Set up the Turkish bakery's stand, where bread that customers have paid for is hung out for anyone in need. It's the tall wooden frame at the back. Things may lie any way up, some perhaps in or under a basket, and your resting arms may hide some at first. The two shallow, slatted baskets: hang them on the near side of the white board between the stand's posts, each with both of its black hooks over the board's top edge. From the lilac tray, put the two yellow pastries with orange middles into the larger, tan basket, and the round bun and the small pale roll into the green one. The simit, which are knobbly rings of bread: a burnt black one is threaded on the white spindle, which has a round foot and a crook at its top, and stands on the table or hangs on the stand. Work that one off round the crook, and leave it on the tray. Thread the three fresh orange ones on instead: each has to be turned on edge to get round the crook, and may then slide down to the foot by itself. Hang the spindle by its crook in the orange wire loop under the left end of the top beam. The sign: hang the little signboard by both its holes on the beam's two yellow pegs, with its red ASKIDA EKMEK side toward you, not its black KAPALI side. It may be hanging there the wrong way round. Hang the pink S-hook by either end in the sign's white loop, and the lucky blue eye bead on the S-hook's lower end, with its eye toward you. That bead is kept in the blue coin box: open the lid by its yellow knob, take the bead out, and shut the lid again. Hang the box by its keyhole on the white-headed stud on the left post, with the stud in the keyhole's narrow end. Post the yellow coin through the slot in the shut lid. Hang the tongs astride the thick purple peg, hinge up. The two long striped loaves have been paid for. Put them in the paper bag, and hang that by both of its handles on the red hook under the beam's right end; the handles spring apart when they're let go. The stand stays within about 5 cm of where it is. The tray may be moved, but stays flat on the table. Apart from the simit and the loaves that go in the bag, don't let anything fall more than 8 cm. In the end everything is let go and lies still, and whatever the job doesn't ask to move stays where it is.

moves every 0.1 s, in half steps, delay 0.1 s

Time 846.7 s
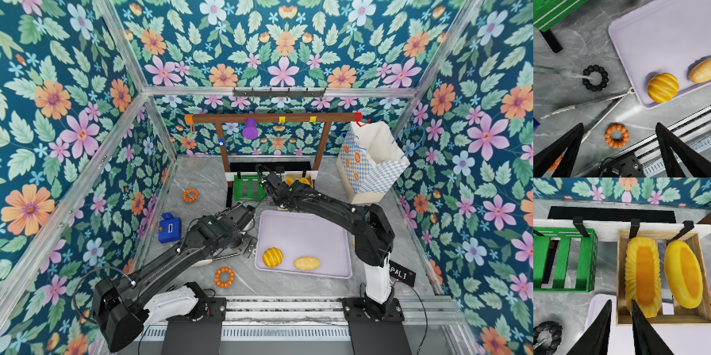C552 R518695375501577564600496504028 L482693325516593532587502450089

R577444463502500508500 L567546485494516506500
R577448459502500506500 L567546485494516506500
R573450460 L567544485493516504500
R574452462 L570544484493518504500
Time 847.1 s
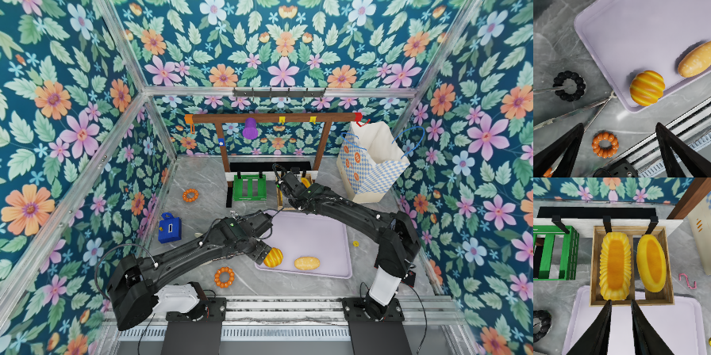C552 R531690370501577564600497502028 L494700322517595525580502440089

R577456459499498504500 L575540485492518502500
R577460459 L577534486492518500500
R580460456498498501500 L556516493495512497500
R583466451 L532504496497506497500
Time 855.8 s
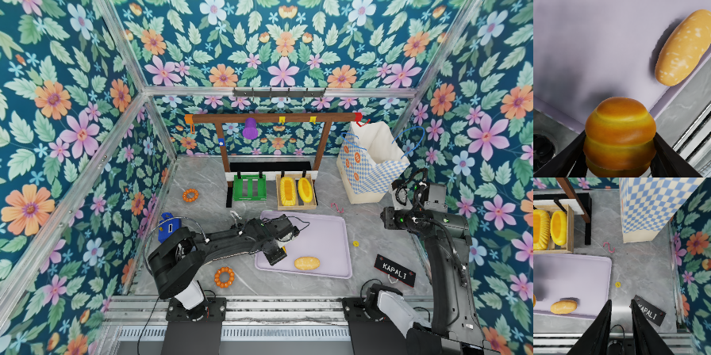C552 R603668337500583556600500500028 L512713324523596515552501415061

L437428581495452506500
L448448575495454506500
L462462573495456506500
L472480559494462508500
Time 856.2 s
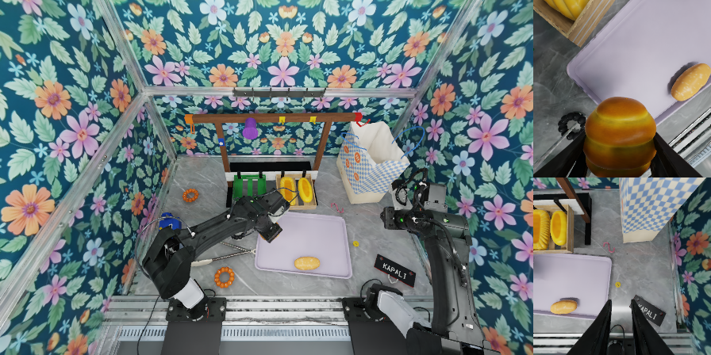C552 R603668337500583556600500500028 L506699340521595521571500429061

L478484564495462506500
L480482569497460505500
L482482569499462504500
L477484572499462504500
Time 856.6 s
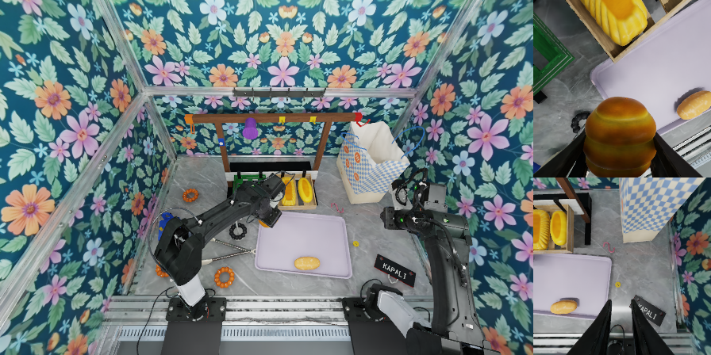C552 R603668337500583556600500500028 L504695351516596523582500443061

L473486574499460503500
L472488570499462503500
L463492570497458505500
L456496568496458508500
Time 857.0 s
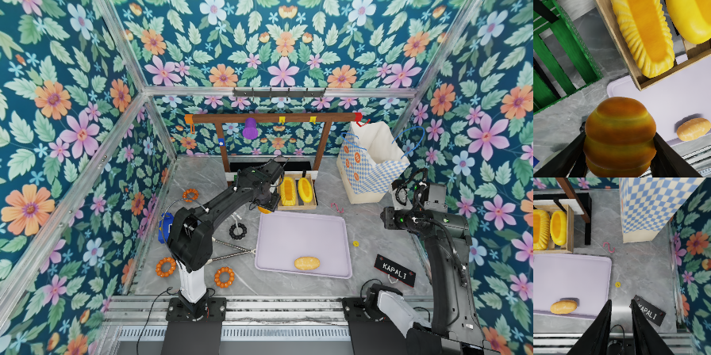C552 R603668337500583556600500500028 L502692364513596527591499459061

L455498558497462509500
L450500560499460509500
L450500560498458507500
L455498558499462504500
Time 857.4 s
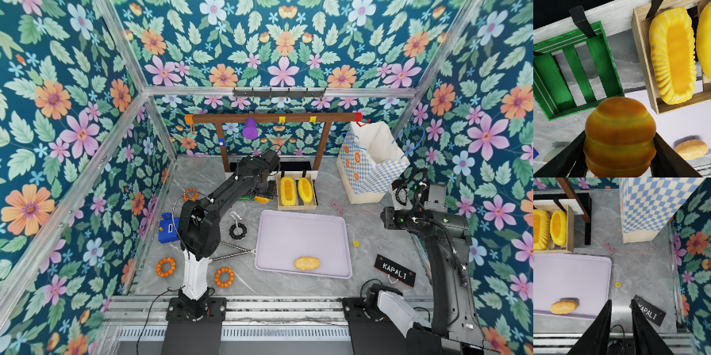C552 R603668337500583556600500500028 L498691376506596528597500477061

L453508565501462502500
L455514562503462501500
L460516561504466501500
L468528546503474501500
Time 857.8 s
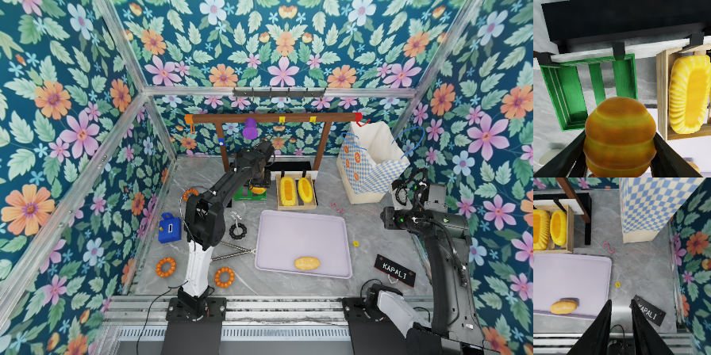C552 R603668337500583556600500500028 L492691387502595530600499495061

L477536533501482502500
L484536524503488501500
L488536521503492503500
L488536516503494503500
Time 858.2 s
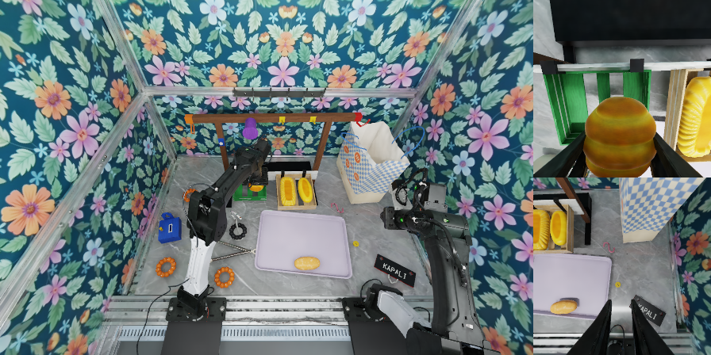C552 R603668337500583556600500500028 L490695391501595531600498503061

L490536514501494504500
L489534512501494504500
L488534510499494504500
L488534508499496504500
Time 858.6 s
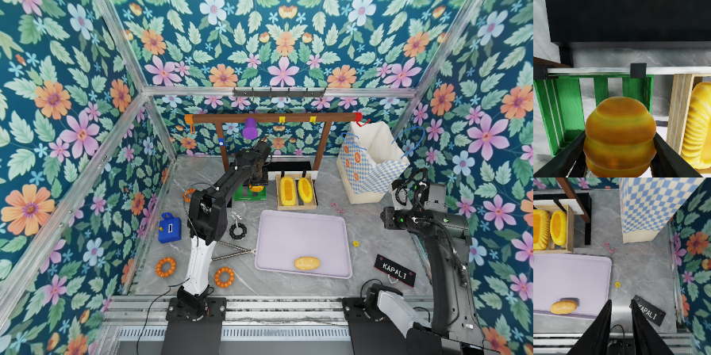C552 R603668337500583556600500500028 L490698393501595532600498503061

L486536509499496504500
L485534507499496504500
L487528506499496504500
L489520504499496504500
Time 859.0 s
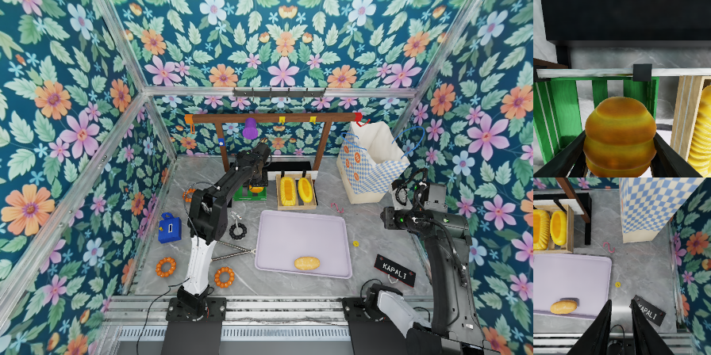C552 R603668337500583556600500500028 L490701393501595532600498504061

L489518504
L488516502499496504500
L488516502499496504500
L490516501
L492512500
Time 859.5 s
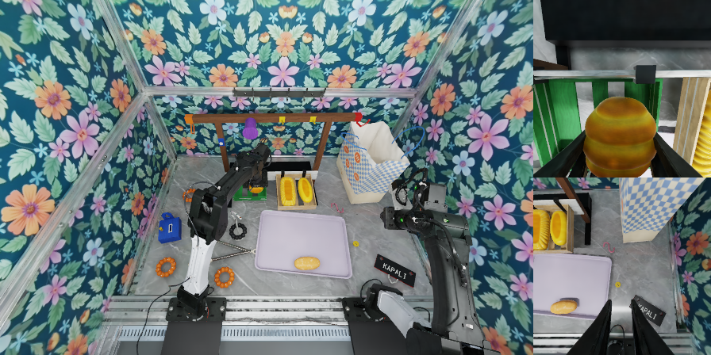C552 R603668337500583556600500500028 L489702394500595532600499504061

L494506500
hold
hold
hold
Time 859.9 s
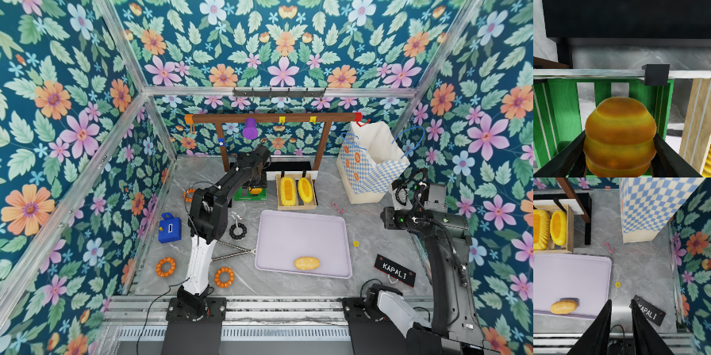C552 R603668337500583556600500500028 L488704394498595531600500505061

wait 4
L502496499
L502496499
L502496499
L502496499500500500515
L502496499500500500515
L502496499500500500509
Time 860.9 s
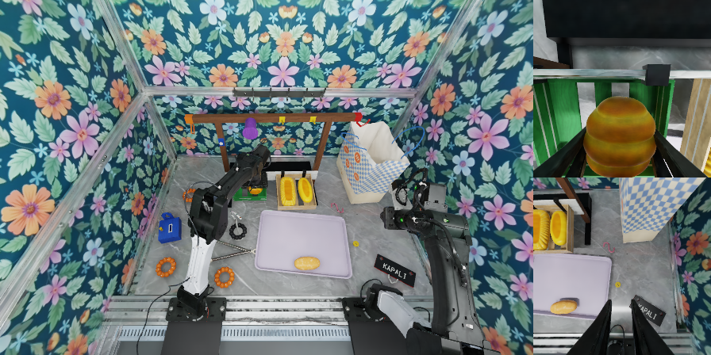C552 R603668337500583556600500500028 L488704394498595531600500506070

L500496500
L500496500
L502496499
L503486497
L505476494
L504468492
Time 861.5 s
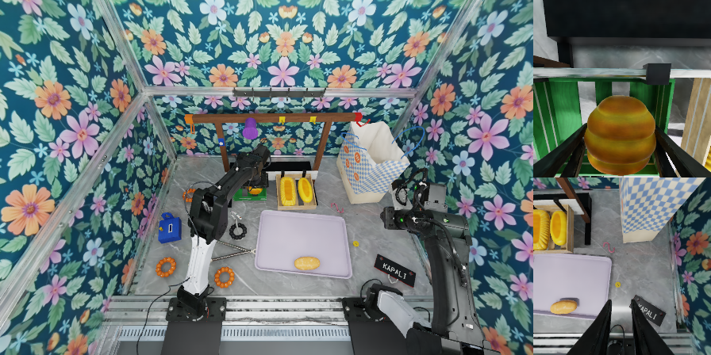C552 R603668337500583556600500500028 L488703394498595531600500506075

L501468491
L501466489
L502462487
L502456487
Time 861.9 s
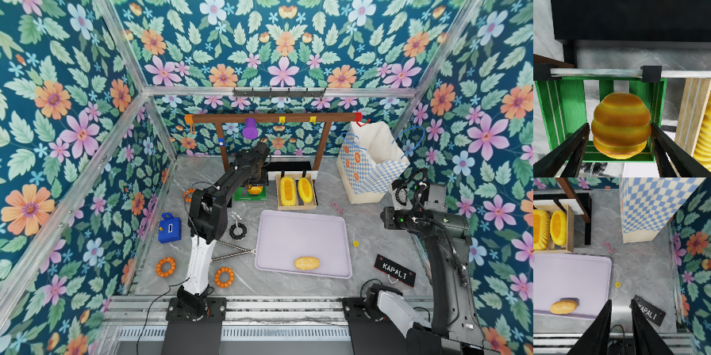C552 R603668337500583556600500500028 L488700393498595531600500506075

L503452484
L509444489505504496500
L512440492506504494500
L526446469506516494500
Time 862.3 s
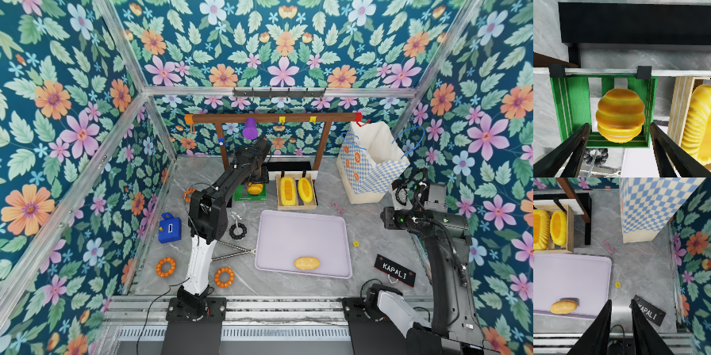C552 R603668337500583556600500500028 L489695393498595531600500506075

L538450446508528493500
L544472421505540496500
L548488414505546496500
L541496437507542496500
